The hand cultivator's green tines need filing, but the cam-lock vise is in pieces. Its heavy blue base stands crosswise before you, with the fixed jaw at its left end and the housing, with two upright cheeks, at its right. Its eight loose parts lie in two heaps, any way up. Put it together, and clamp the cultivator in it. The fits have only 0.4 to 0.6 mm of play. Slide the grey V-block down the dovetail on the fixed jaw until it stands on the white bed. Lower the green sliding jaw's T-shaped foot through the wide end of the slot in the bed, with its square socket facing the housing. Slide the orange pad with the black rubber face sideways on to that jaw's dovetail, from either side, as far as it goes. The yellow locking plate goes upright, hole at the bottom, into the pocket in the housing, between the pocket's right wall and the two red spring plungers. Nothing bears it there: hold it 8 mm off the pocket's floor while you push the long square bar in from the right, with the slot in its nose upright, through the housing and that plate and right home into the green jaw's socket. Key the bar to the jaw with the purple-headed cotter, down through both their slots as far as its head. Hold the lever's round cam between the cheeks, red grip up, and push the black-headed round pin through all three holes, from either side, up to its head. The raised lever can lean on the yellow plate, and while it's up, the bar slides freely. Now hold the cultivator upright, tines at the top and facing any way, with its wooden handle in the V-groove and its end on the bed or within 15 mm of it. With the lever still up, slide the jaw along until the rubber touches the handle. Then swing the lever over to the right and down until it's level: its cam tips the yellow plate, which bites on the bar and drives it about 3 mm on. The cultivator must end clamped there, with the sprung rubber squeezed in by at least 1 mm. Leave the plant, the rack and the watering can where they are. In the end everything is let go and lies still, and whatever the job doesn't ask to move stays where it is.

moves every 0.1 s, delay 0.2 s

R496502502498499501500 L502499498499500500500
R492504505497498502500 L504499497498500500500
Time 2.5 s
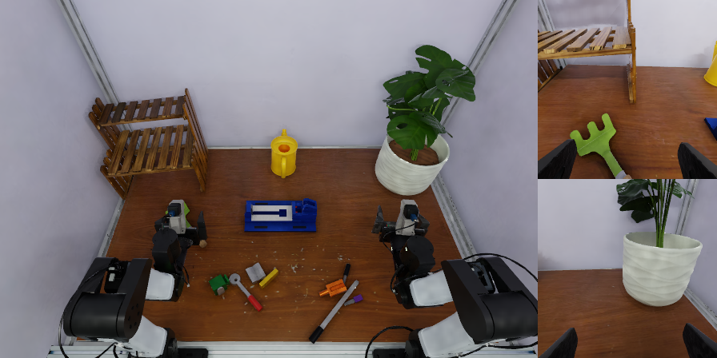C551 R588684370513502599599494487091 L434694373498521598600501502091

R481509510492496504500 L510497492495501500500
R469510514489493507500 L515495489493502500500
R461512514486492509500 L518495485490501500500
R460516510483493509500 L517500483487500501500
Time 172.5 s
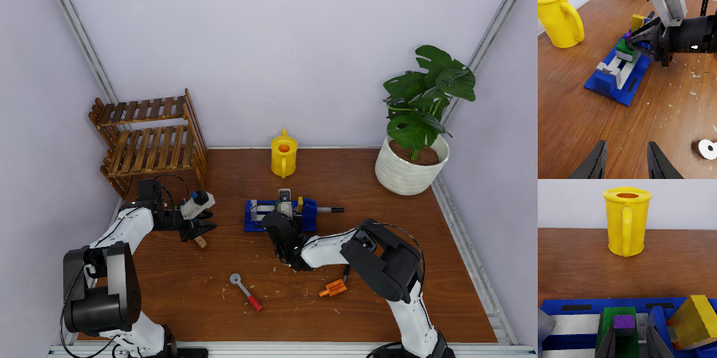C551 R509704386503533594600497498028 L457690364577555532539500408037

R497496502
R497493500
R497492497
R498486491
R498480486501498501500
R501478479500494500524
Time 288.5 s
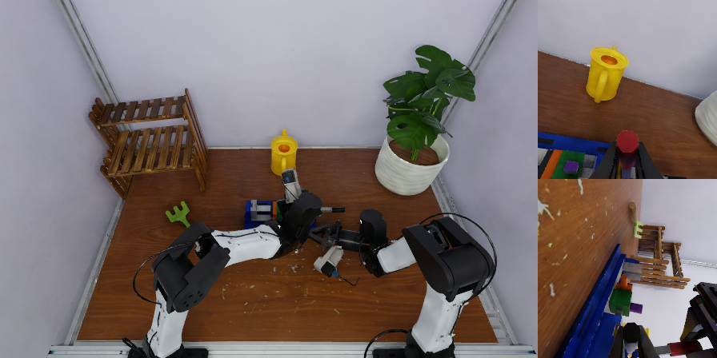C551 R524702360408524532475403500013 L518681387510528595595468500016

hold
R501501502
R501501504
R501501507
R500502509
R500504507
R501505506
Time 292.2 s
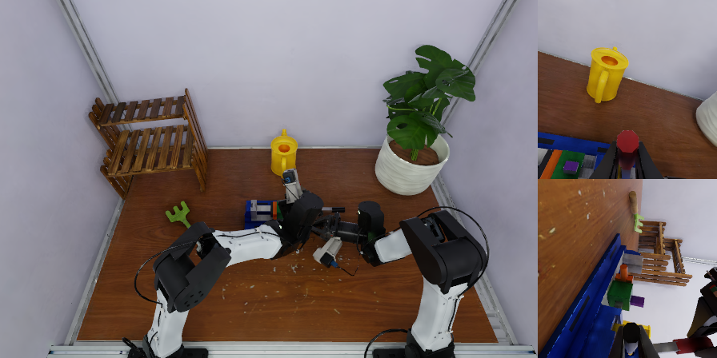C551 R524702366408524532475403500013 L519681387509528596595468501016

R500501502
R500501503
R500502504
R500502504
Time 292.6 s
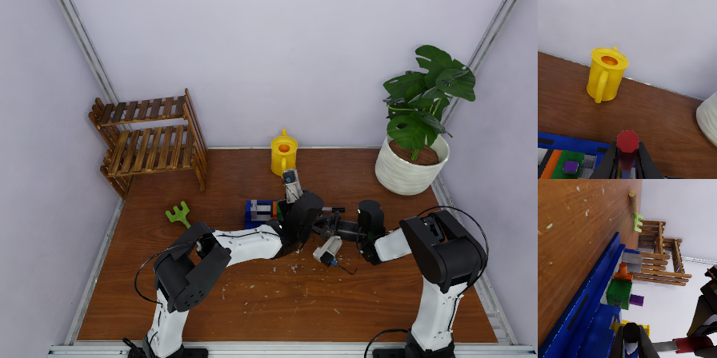C551 R524702367408523532475403500013 L519681387509528596595468501016

R500502502
R500502501
hold
hold
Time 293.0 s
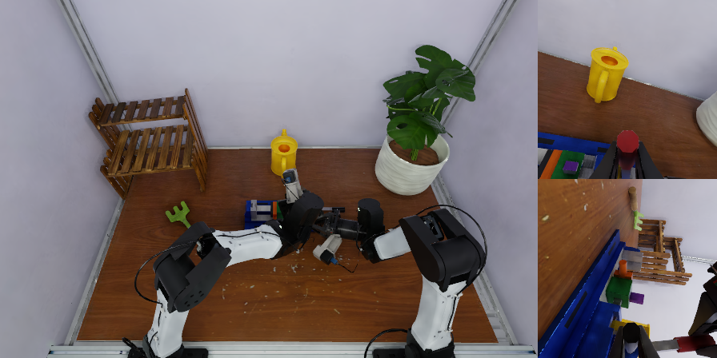C551 R524702369408523532475403499013 L519681387509528596595468501016

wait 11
R500501499 L501501500
L502502500
R500502497 L502501500
R501502495
R501502493
R501502490
R501502488
R501501486
R501501485
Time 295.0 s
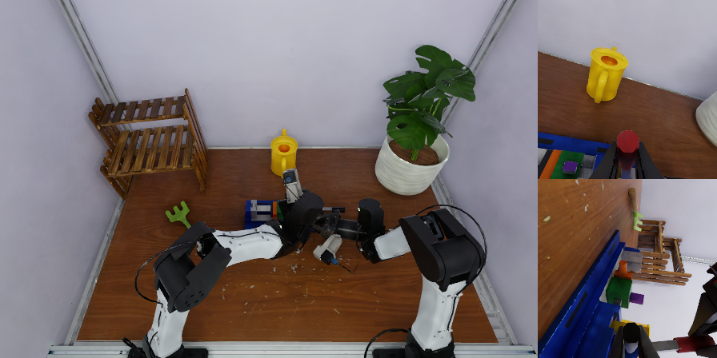C551 R524702368408523532475403499013 L519681387509528596595468501016

R501501484
R500500487
R498493490
R496488491504500501490
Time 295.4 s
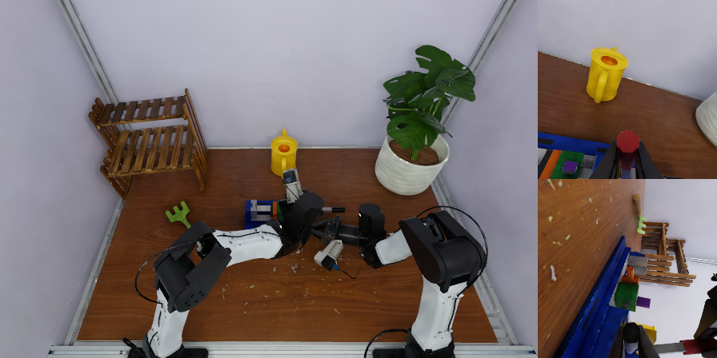C551 R525705364409526531474403503013 L519681387509528596595468501016

R497487491505500502490
R496485492505499502490
R497484494506499502490
R496482496507499503490
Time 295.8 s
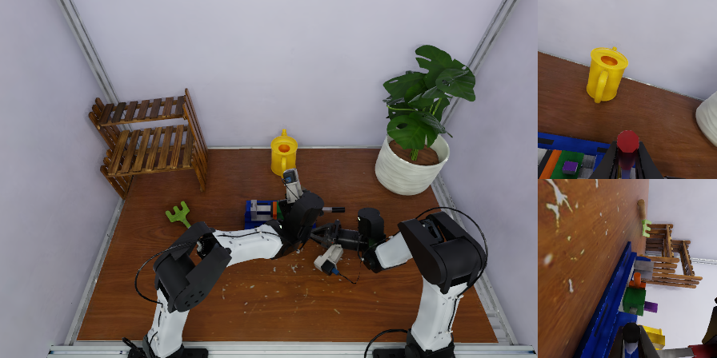C551 R525708361409528530473404507013 L519681387509528596595468501016

R497483497507500502490
R497483497507500502490
R497483498507500502490
R497483499507500503490
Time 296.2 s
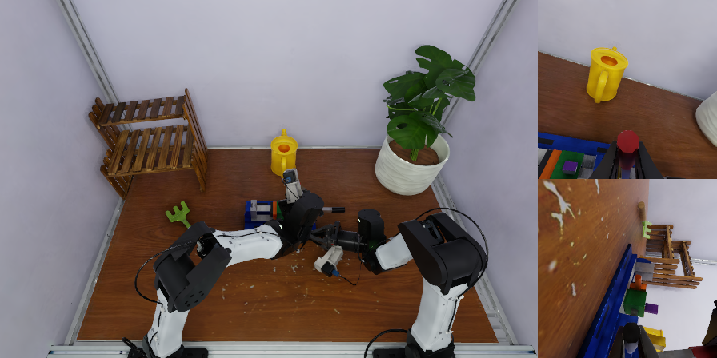C551 R525707361409528530473404507013 L519681387509528596595468501016

R497485500506499502490
R499490501504500502490
R499495500
hold
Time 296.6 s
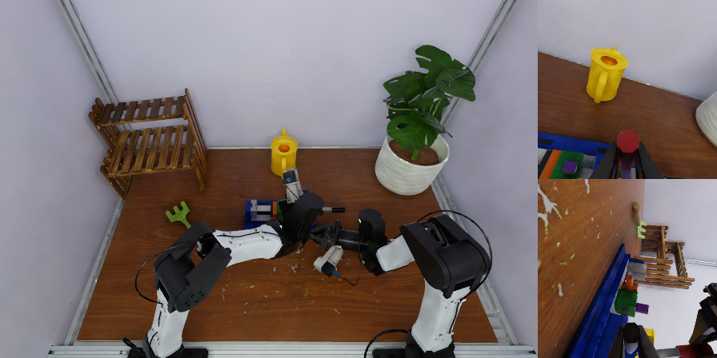C551 R524704360408525531474403502013 L519681387509528596595468501016

hold
hold
hold
hold
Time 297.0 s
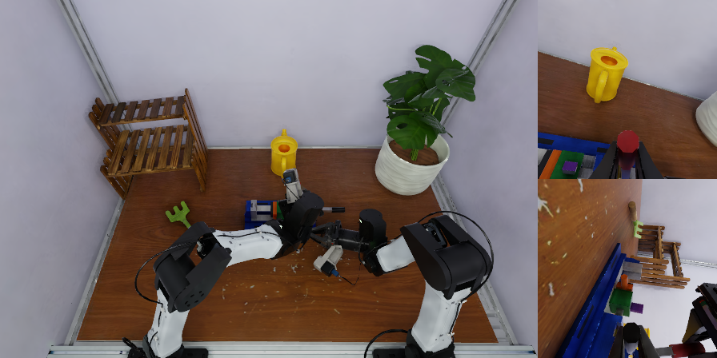C551 R524703360408523532475403500013 L519681387509528596595468501016

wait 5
R500501501
R500501503
R500501506
R500501509
R500500509
R500502508
R501504507
R502505506
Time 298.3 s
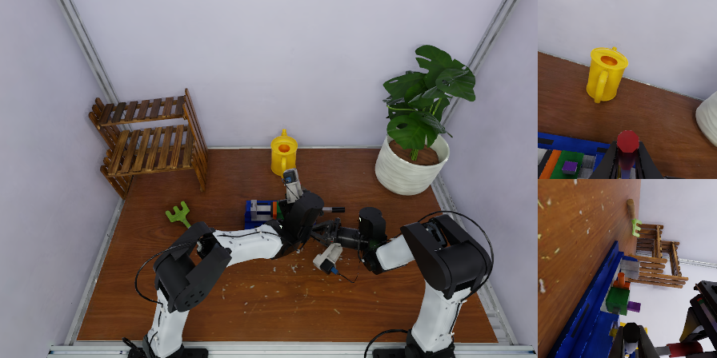C551 R524702362408523532476403499013 L519681387509528596595468501016

R502505505
R501505504
R501504503
R501504503
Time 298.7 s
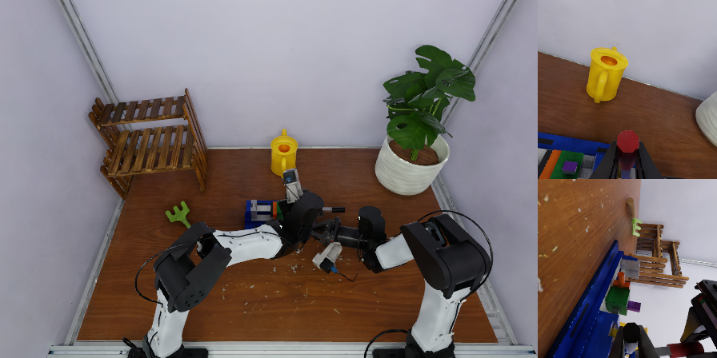C551 R523702362408523532476403499013 L519681387509528596595468501016

R501504504
R501503503
R501502501
hold
hold
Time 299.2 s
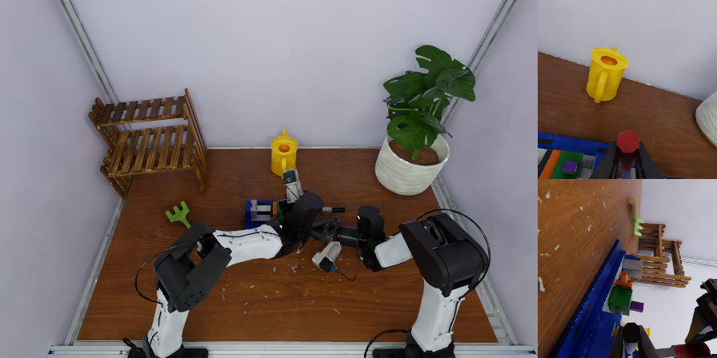C551 R523703363408524532475403501013 L519681387509528596595468501016

hold
hold
hold
hold
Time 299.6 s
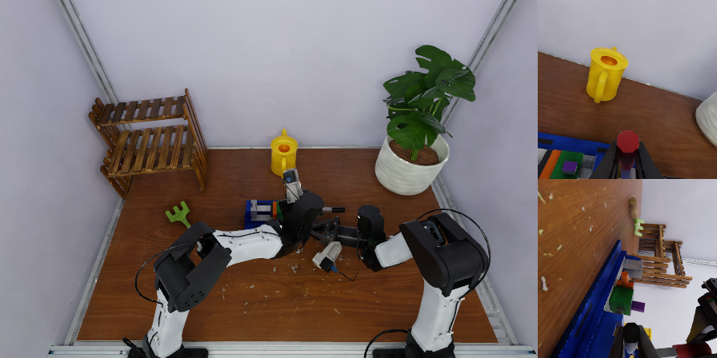C551 R524703363408524531475403501013 L519681387509528596595468501016

R500500501
L502502500
R501500503 L503501500
R501500503 L503501500
R501500504 L502501501
R501501504 L502502501
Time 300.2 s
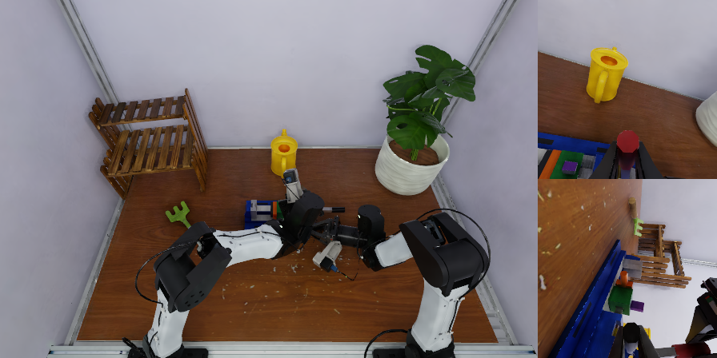C551 R524702364408523532475403500013 L519681387508528596595469501016

R501502504 L502502501
R502502503 L502502500
R501502502 L502502500
R501502502 L502502500
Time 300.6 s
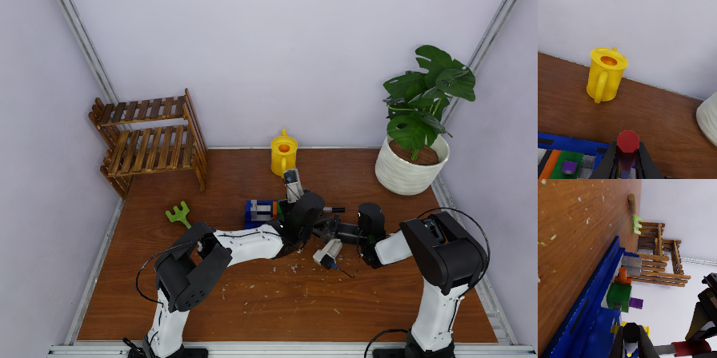C551 R524702365408523532475403500013 L519681387508528596595469501016

R500502502 L501502501
R500502502 L501502501
R500501502 L501502501
R500501502 L502502500
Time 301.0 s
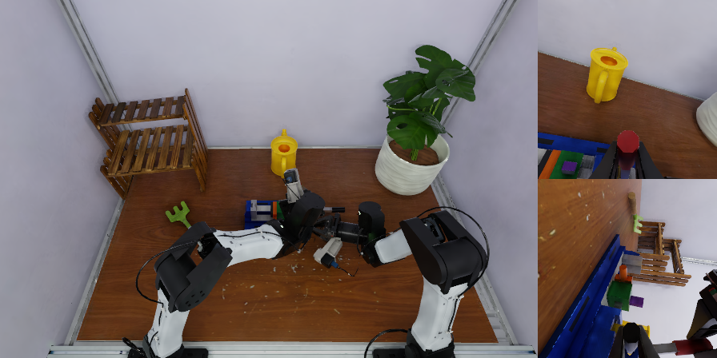C551 R524702366408523532475403500013 L519681387508528596595469501016

R500502503 L502502500
R500502503 L502502500
R500502502 L502502500
R500502502 L502502500
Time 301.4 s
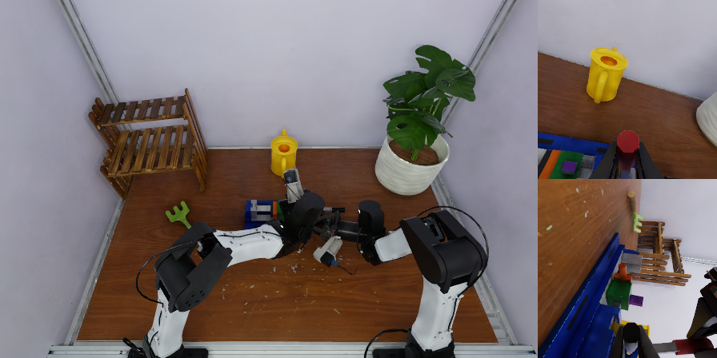C551 R524702367408523532475403500013 L519681387508528596595469501016

R500502502 L501502500
R500502503 L501502501
R500502502 L501502501
R500502502 L502502500
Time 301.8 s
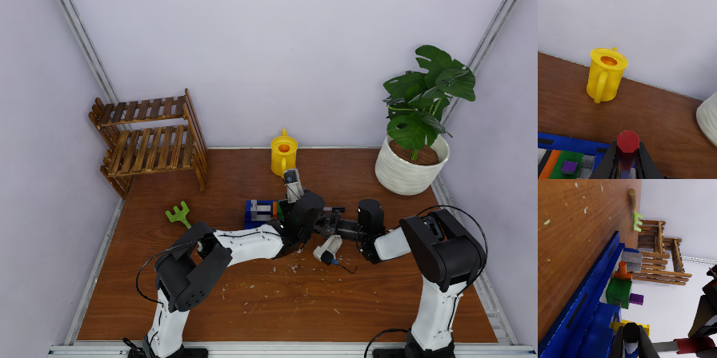C551 R524702368408523532475403500013 L519681387508528596595469501016

R500502501 L502502500
R500502500 L502502500
R500502500 L501502500
R500502500 L502502500
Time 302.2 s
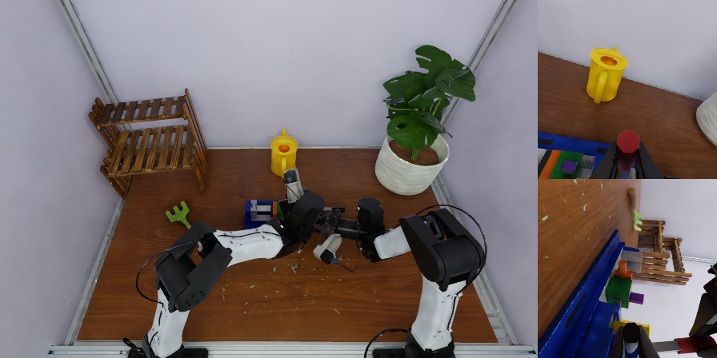C551 R524702369408523531476403500013 L519681387508528596595469501016

R500502500 L502502500
L501502500
L501502501
L501502501
L502502500
L502502500
L502502500
L501502501
L501502500
R500502499 L502502500
R500502499 L503502500
R500502497 L502502500
R501502495 L502502501
R501502493 L502503501
R501502490 L502503501
R501502488 L502503500
R501502486 L502503500
R501502485 L502503500
R501502484 L502503500
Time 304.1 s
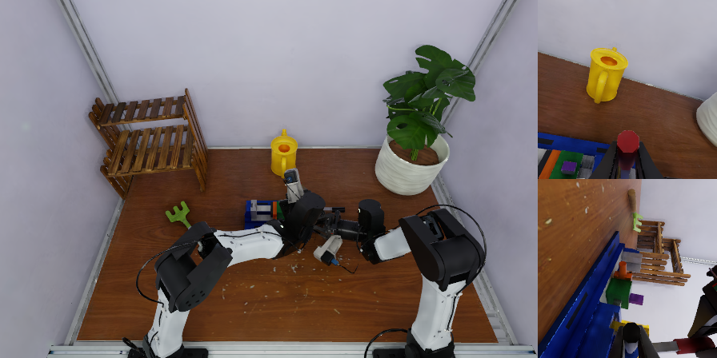C551 R524702367408522531476403498013 L519681387508528596595469501016

R500500487 L502502500
R498494489 L502502500
R497490490 L502503501
R497488490504499501490 L502502501
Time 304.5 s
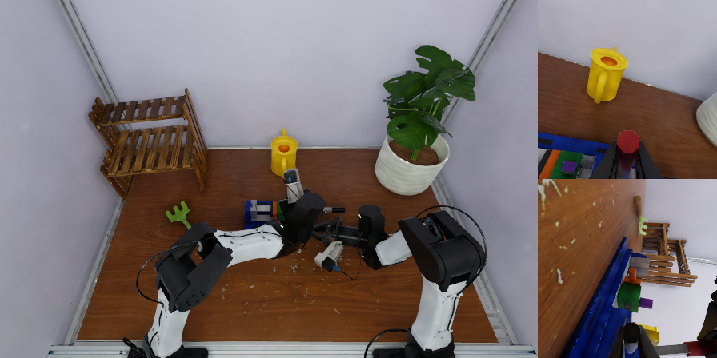C551 R525706364408526531474403504013 L519681387508528596595469501016

R497486491504499501490 L502502501
R497485493505499502490 L502503500
R497486493505499502490 L502502500
R497488494505500502490 L502503500
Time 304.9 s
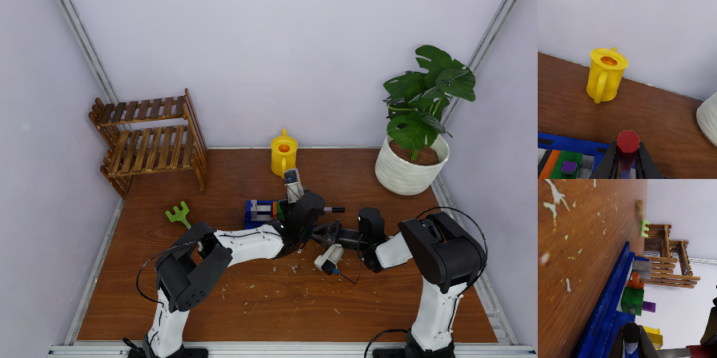C551 R525706362408526530474404505013 L519681387508528596595469501016

R497486496505500502490 L502503500
R497485498506500502490 L502503500
R498485499506500502490 L502503500
R498485499506500502490 L502502501
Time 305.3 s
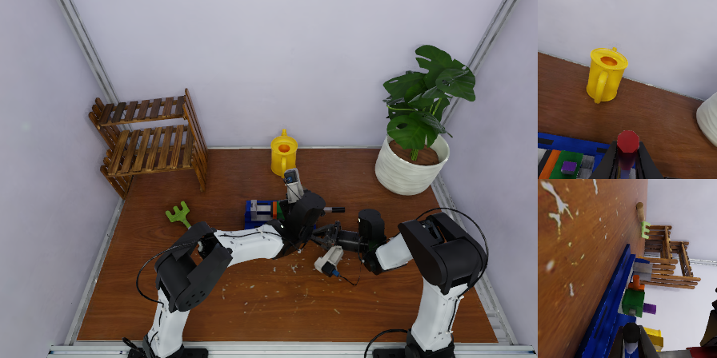C551 R525707361409527530474404506013 L519681387508528596595469501016

R498486499505499502490 L502503500
R498490499504499501490 L502503500
R499496500 L502503500
L501503501
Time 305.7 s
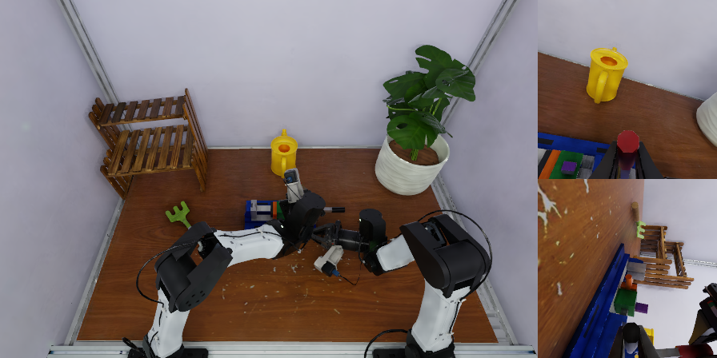C551 R524704360408524531475403502013 L519681387508528596595469501016

L502503501
L502503500
L502503500
L502503500
L502502500
L502503500
L502503500
L502502500
L502503500
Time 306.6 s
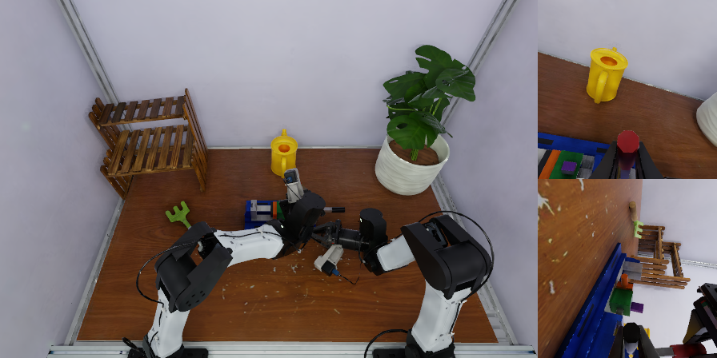C551 R524703361408524531475403500013 L519681387508528596595469501016

R500501500 L502502500
R500501502 L502503501
R500501505 L502503500
R499500508 L502502500
R499500508 L502503500
R500501508 L501503501
R501503506 L502503501
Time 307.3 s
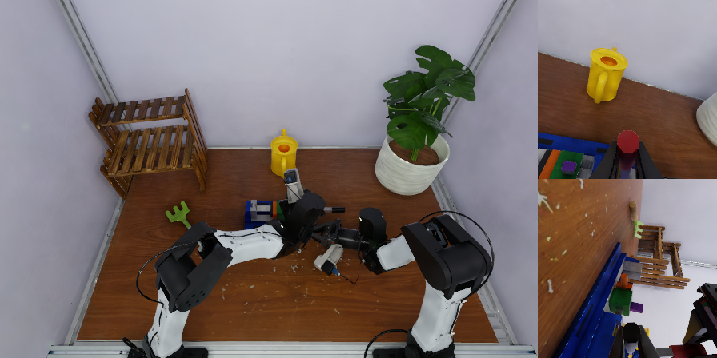C551 R524702361408523531475403499013 L519681387508528596595469501016

R501503506 L502503500
R501502505 L502503500
R501502504 L502503500
R501502504 L502503500
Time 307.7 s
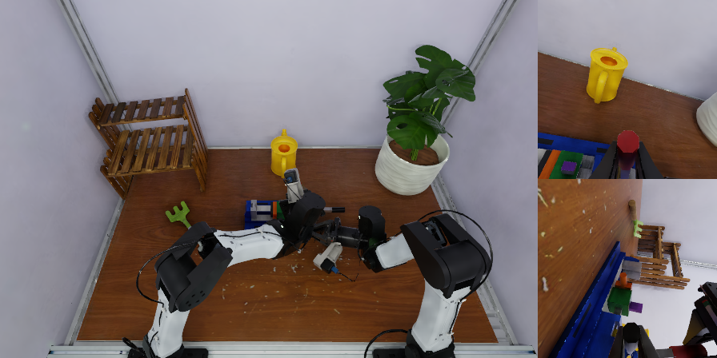C551 R524702362408524531475403499013 L519681387508528596595469501016

R501502504 L502503500
R500501503 L502502500
R501501502 L502503500
L502502500
L502503500
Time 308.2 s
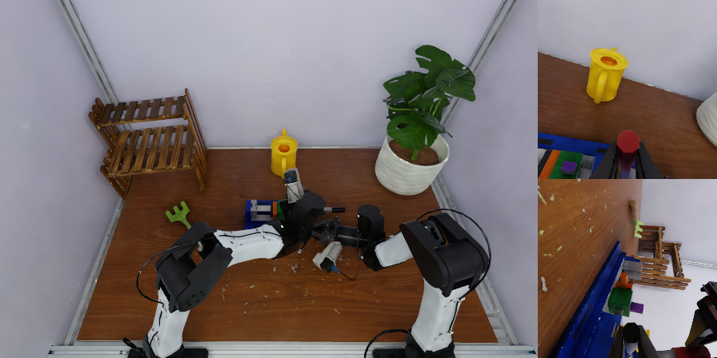C551 R523703363408524530475403500013 L519681387508528596595469501016

L502503500
L502503500
L501502500
L501502501
L502503500
R500500501 L502503500
R500500502 L502503500
R501499503 L502502500
R501500504 L502503500
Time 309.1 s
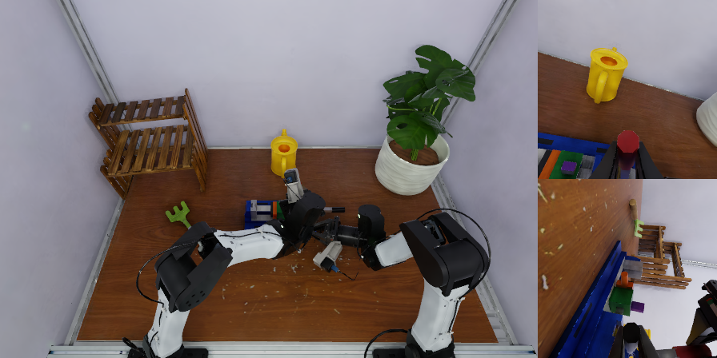C551 R524703363408524530475403500013 L519681387508528596595469501016

R501500504 L502503500
R501500503 L502502500
R501501503 L502503500
R501501503 L502503500
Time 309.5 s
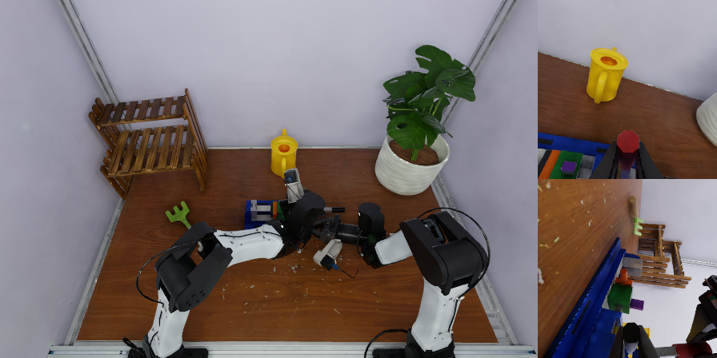C551 R524702365408524531475403500013 L519681387508528596595469501016

R501501503 L501503500
R501501502 L501502501
R500500502 L501503500
L502503500
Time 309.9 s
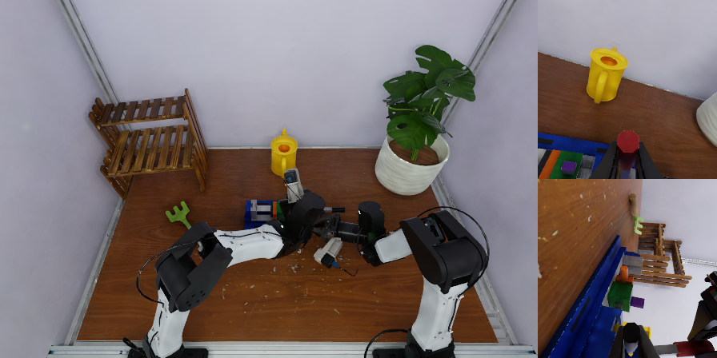C551 R524703366408524531475403500013 L519681387508528596595469501016

R500501501 L502503500
R500501502 L502502500
R500501502 L502503500
R500501503 L502503500
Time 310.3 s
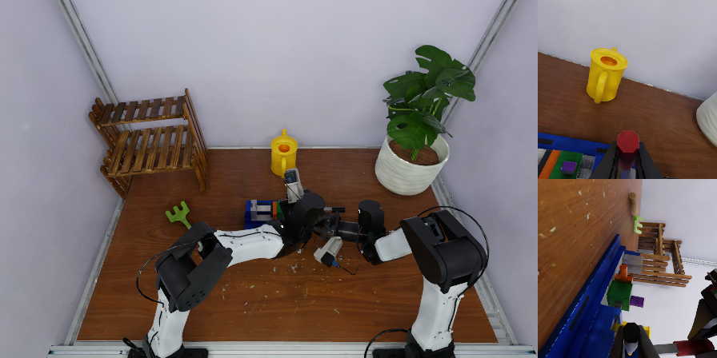C551 R524702367408524531475403500013 L519681387508528596595469501016

R500502502 L502502500
R500502503 L502502500
R499502503 L502503500
R499502502 L502503500
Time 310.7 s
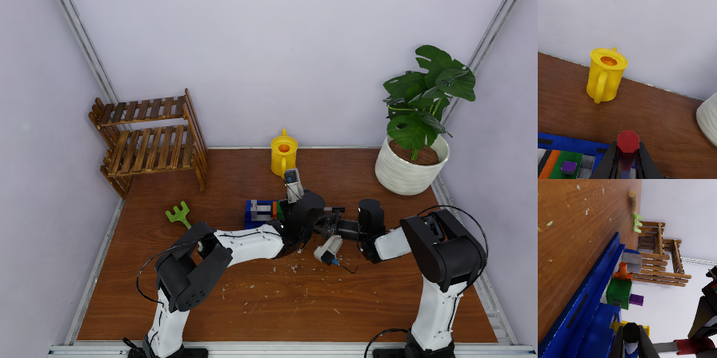C551 R524702368408523531475403499013 L519681387508528596595469501016

L502503500
R500502499 L502503500
L501503500
L501502501
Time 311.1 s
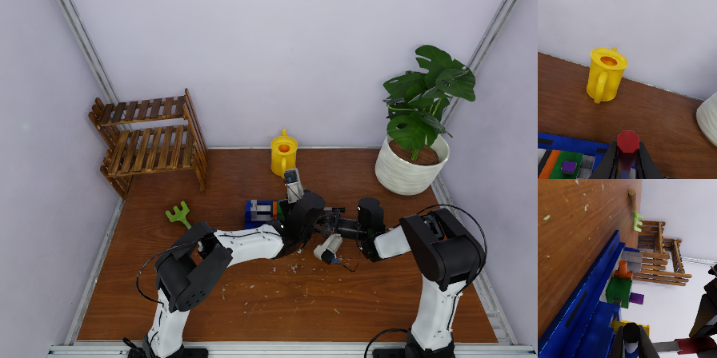C551 R524702369408523531475403499013 L519681387508528596595469501016

L502503500
L502503500
L502503500
L501502500
L502503500
L502503500
L502503500
L502502500
L502503500
L502502500
L502503500
L502503500
L502503500
L502503501
L502503501
L502503500
L502503500
L502503500
L502503500
L502503500
L502503500
L502503500
L502503500
L502503500
L502503500
L502503500
L502504501
L503504500
L503504500
L503504500
L502504501
L502504501
L502504500
L503504500
L503504500
L502504500
L502504500
L502504500
L502504500
L502504500
R500500500500501500509 L502504500
R499499500 L503504500
R499499501 L502504500
R500499502 L502504500
R500499504 L502504500
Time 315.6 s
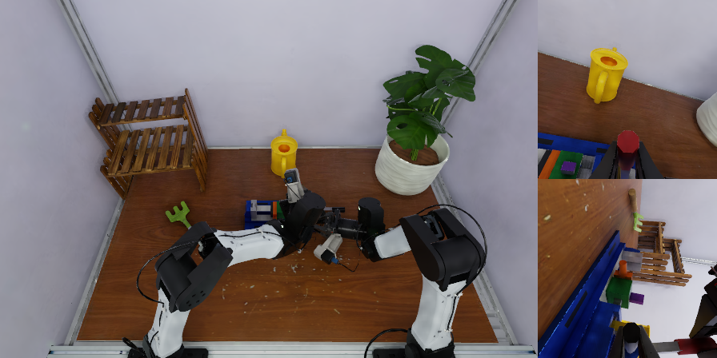C551 R525702369408523531475403499013 L519681387508528596595469501016

R500499505 L502504500
R500499505 L502504500
R500498506 L502504500
R499498506 L502504500
R499498506 L502504500
R500499506 L502504500
R500499506 L502504500
R500499506 L502504500
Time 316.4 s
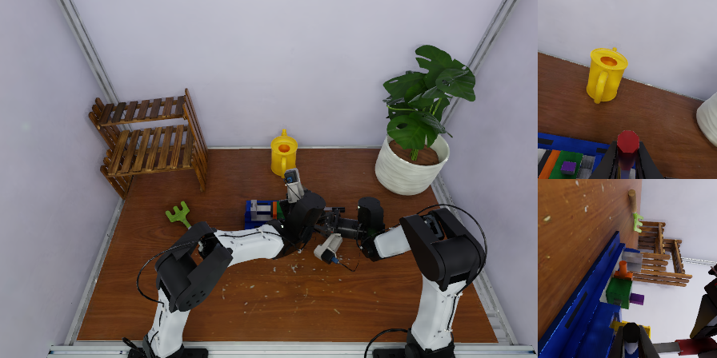C551 R524702369408523530475403500013 L519681387508528596595469501016

R500498505 L502504500
R500498505 L502504500
R501499505 L502504500
R501498505 L502504500
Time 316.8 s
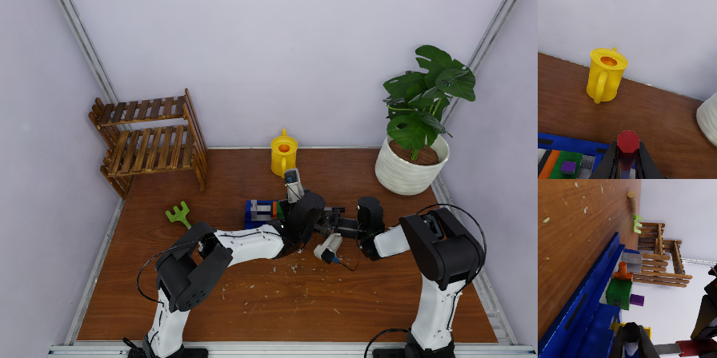C551 R524702369407523529476403500013 L519681387508528596595469501016

R501499505 L502504500
R501499504 L502504500
R501499504 L502504500
R501499504 L502504500
R501499504 L502504500
R501499504 L502504500
R501499503 L502504500
R501499503 L502504499
R501499503 L501504499
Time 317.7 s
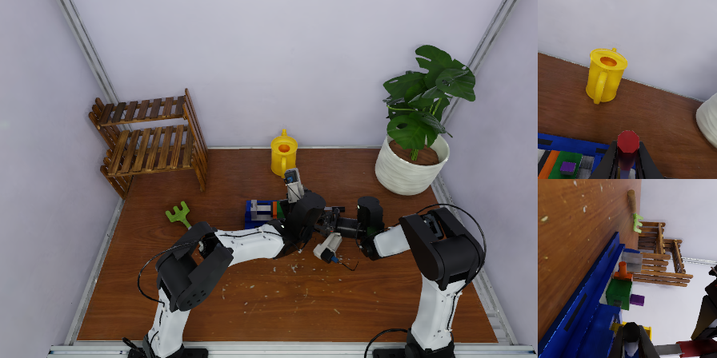C551 R524702369407523530476403501013 L520681387508527596595469501016

R501499503 L501504499
R501499503 L501504499
R501499503 L501504499
R501499503 L501504499
R501499503 L501504499
R501499503 L501504499
R501499502 L501504499
R501499502 L501504499
R501500501 L501504499
R501500499 L501504499
R501501498 L501504499
R501501497 L501504499
R501501497 L501504499
R501502496 L501504499
R502502496 L501504499
R502501496 L501504499
